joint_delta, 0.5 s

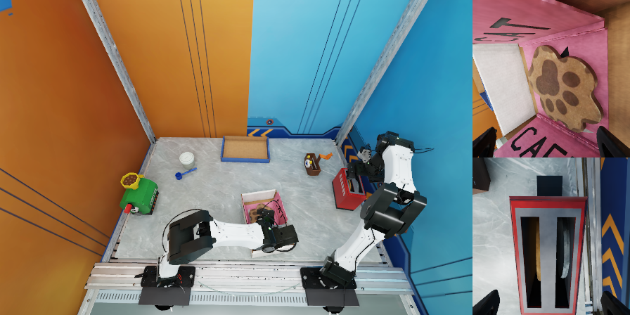R joints -28 111 108 -80 -2 -19, 347 -485 174, 13 -2 -99, -16 -99 0, 92. L joints -78 113 76 -38 -43 22, 200 -67 71, 71 -3 -70, -70 5 -71, 93. Camera -123 40 882, 64 1 -77, 1 -100 0

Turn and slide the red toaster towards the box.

R500500500500500500501 L460472545391486433501
